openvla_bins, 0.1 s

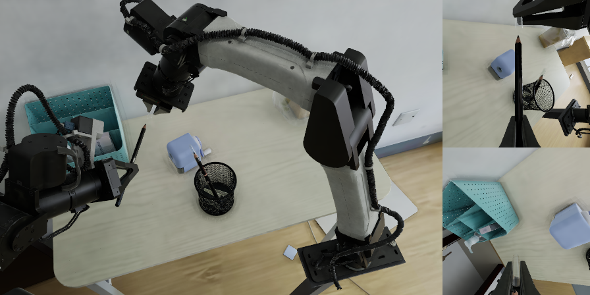R -140 -81 703, -43 40 81, 88 39 27, 9. L -171 42 640, 55 -22 80, 79 -17 -59, 6. Camera 740, 0 -54 -84

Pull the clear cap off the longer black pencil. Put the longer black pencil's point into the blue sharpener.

128 128 128 128 128 127 8 128 128 128 128 129 128 0
